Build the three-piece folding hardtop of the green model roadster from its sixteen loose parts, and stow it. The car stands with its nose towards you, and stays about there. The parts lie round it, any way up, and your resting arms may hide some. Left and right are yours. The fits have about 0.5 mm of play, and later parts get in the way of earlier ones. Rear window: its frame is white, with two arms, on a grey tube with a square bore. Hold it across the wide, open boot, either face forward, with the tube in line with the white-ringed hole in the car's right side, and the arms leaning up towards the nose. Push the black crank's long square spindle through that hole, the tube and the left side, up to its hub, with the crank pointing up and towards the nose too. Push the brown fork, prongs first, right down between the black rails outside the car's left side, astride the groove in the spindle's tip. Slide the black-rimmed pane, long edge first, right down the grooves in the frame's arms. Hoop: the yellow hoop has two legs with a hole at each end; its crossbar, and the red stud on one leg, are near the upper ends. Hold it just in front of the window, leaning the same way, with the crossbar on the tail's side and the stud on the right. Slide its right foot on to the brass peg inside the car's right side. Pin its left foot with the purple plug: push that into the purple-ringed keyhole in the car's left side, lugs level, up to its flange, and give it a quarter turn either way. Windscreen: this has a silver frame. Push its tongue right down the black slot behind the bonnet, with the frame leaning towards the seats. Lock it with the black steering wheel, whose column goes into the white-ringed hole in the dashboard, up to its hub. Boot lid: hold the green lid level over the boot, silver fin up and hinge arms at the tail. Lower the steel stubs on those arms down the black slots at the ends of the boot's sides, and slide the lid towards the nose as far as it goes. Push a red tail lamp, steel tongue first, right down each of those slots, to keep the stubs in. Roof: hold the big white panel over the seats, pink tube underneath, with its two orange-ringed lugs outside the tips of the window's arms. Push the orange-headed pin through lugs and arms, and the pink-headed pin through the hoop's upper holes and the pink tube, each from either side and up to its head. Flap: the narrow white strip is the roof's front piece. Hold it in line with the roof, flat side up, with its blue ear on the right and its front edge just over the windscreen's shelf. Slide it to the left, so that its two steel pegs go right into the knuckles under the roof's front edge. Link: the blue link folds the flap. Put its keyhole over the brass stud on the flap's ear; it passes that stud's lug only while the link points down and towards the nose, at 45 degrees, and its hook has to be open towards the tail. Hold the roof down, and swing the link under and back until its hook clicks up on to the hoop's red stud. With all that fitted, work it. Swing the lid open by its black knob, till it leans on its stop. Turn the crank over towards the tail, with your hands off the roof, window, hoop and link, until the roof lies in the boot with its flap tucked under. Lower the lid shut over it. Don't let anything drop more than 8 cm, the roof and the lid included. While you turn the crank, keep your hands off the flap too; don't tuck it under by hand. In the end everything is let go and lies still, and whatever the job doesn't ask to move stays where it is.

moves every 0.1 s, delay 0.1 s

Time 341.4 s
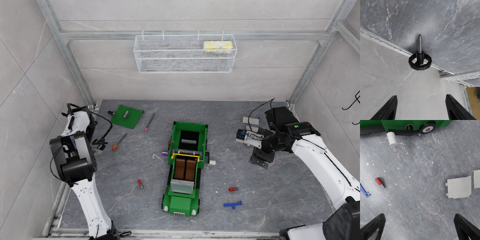C550 R573678363477592533546480587093 L385702360457578455573500432067

R516501513498517519500 L499501499
R513502512498515518500
R508502510499512516500
R501499507500507512500
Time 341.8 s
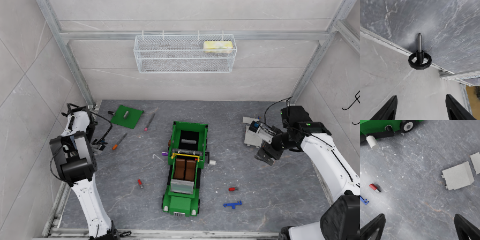C550 R581679367473589536563489577093 L385702360457578455573501432067

R500499505501506511500
R500500505501505510500
R503501506501506510500
R503502506500506510500
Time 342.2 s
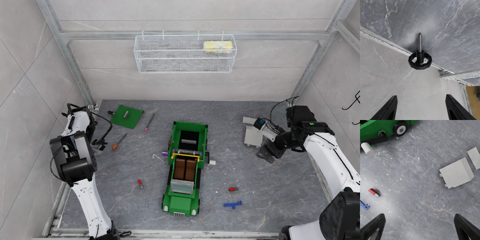C550 R583679368471588537569492572093 L385702360457578455573501432067

R500502504500504509500
R500502503501503508500
R500501503501503508500
R501502504501504508500
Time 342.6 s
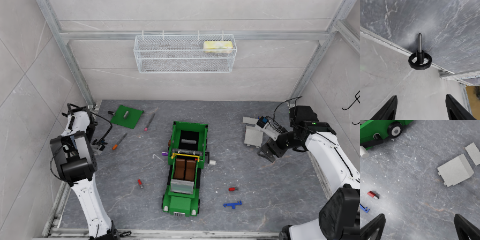C550 R584680369470588538573495568093 L385702360457578454573501432067

R499501503501503508500
R497500502502501507500
R496500501502500506500
R496499501502499506500
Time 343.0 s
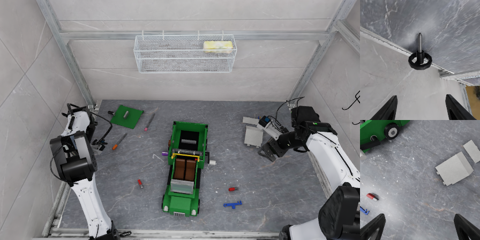C550 R585681370470587538575497566093 L385702360457578454573501432067

R496499501502499506500
R496499501502499505500
R495499500502499505500
R495499500502499505500
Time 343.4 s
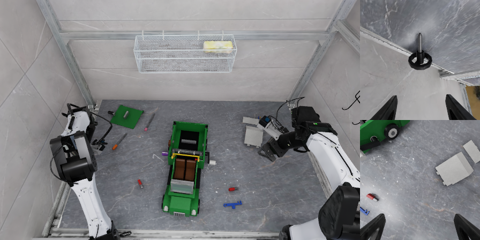C550 R585681370469587538575497566093 L385702360457578454573501432067

R495499500502499505500
R495499500502499505500
R495499500501499505500
R496498500501499504500
R498497501502500503500
R499497501
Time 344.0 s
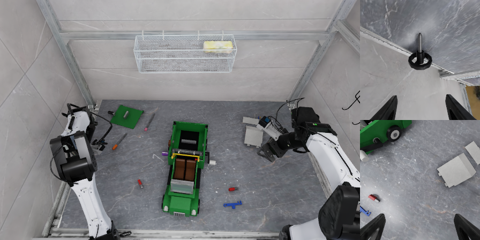C550 R584681370467586538574499567093 L385702360457578454573501432067

R499498501
R499497500
R499498500
R499497500
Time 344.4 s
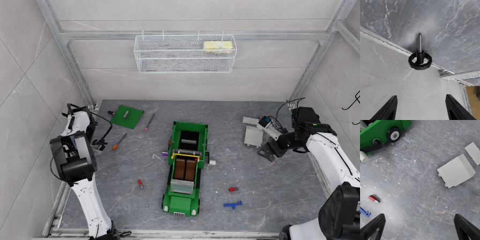C550 R584681370467586539575499567093 L385702360457578454573501432067

R499497500
R499497500
R499497500
R499497500
R499498500
R500498499
R500498499
R500497499
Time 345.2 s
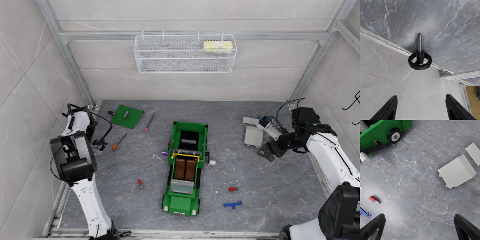C550 R584681370466585539575500566093 L385702360457578454573501432067

R500497500
R500497500
R500497500 L498508500
R500497500 L496517498
R500497500 L494524498
R500497500 L493525500501501501500
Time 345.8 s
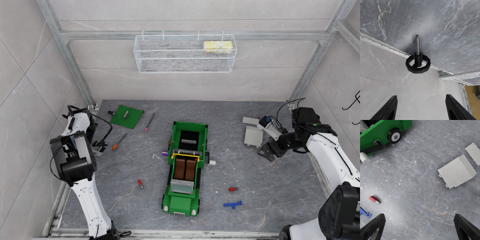C550 R584681370465585539575500566093 L385705359458577453574499432067

R500497500 L494519504502502501500
R500497500 L494515506503503501500
R500498500 L495512506503502501500
L495511505503502501500
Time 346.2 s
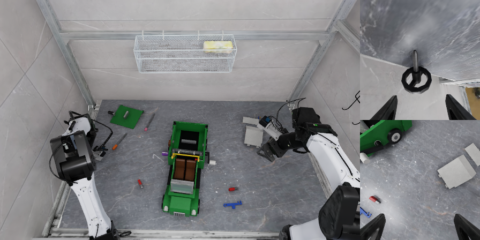C550 R584681370465585539575500566093 L384712358457577452574499432067

L496508505
L496508504
L496508504
L496509503
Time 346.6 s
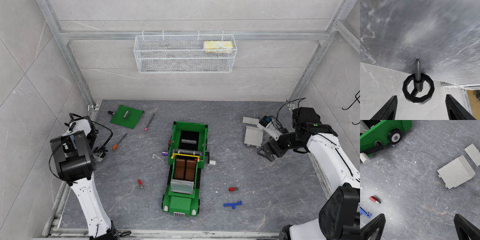C550 R584681370465585540575499566093 L383714358457577454573500432067

L496510502
L497507503
L497504504
L497501504
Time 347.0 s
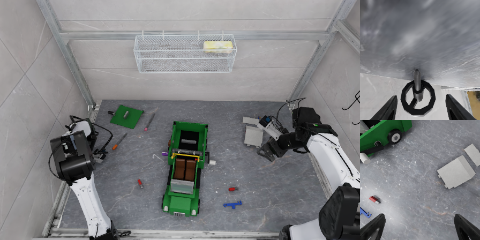C550 R584681370465585540575499566093 L383717357457577453573500432067

L498500504
L498500503
L498500503
L498500503
L498500503
L498500503
L498500503
L498500503
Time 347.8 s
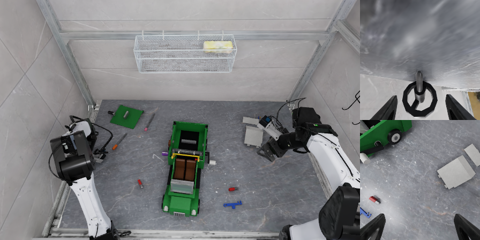C550 R584681370465585540575499566093 L382717358457578454573501432067

L499499502
hold
hold
L500499501500500500460
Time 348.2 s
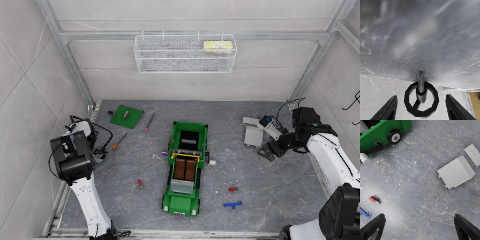C550 R584681370465585540575499566093 L382717358456578454573501431067

L500499501500500500460
L500499501500500500460
L500499501500500500460
L500499501500500500460
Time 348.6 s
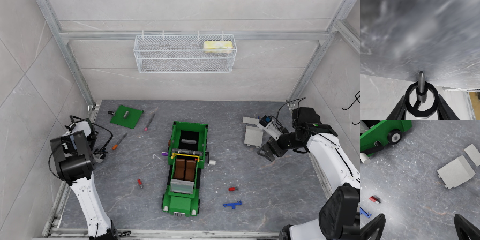C550 R584681370465585540575499566093 L382717358456578454573501431041

L500499501500500500460
hold
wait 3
R483489495504494504460 L500488501
R465478491508489509460 L500477501
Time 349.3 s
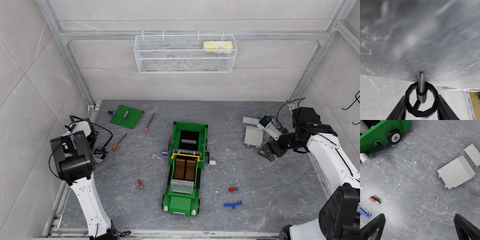C550 R584681370465585540575500567074 L382717358456577454573500431041

R451468487512484513460 L501467500
R443462486514482515471 L501461499
R447465488513483514481 L512463498506502498490
R452470490511485514495 L523465499512504496490
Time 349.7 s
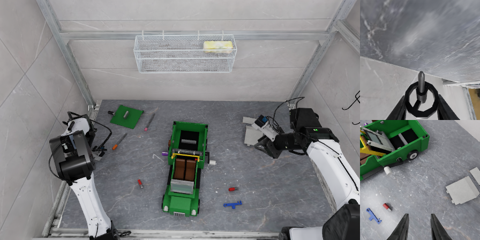C550 R570670366449574544563498577026 L382710359457577454573499431041

R460476492509487512500 L528469499515504494490
R461477492509488512500 L534476504518506492490
R460475492510488512500 L535483508519507490490
R462475492510488511500 L534488508518506490490
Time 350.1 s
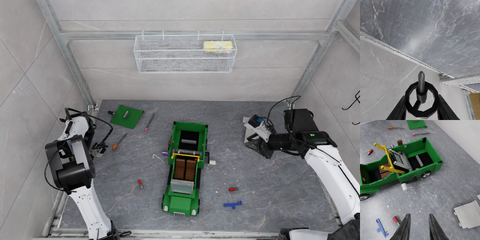C550 R558663364436563543553496585026 L389702357459584465569504428041

R462472492510488511500 L533487510519507490490
R462472493510488511500 L534486511521507490490
R463474493509489511500 L533486510520508490490
R462473492510489511500 L534485511520509490490
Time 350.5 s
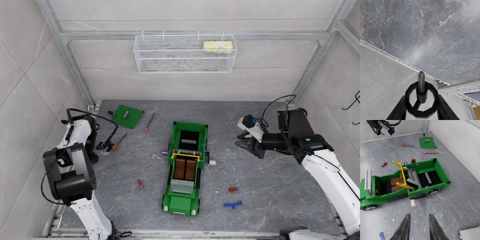C550 R546655361425552540543493590026 L397698357464591479565509425041

R462472492511488512500 L534485512521509489490
R464473493510489511500 L533487511519509490490
R465472493510490511500 L537484512521511488490
R466472493510490511500 L541482513523513487490
